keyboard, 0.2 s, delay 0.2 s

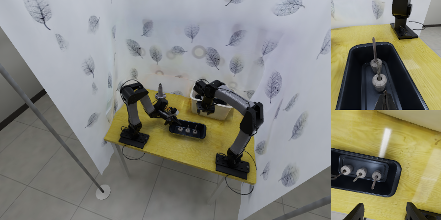R 246 793 713, 1 98 17, 100 0 -5, 57. L 100 914 718, 85 27 -45, -46 -1 -89, 4. Camera 998, 0 73 68, 100 0 0

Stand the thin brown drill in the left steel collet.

L> x4
